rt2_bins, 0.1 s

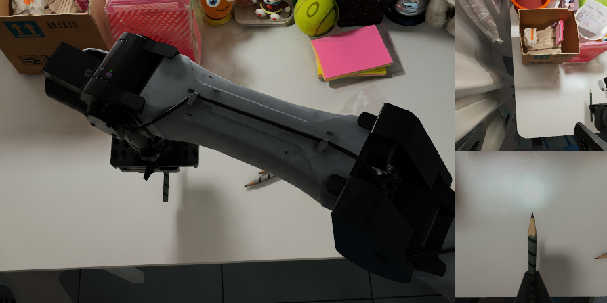R 229 122 66, 6 4 -100, 2 -100 -4, 6. L 273 352 308, 47 -2 -88, -2 -100 1, 95. Camera 0 -5 709, 35 6 -93, 2 -100 -6

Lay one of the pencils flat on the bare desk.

0 128 129 125 127 129 128 255 128 128 128 128 128 128 0
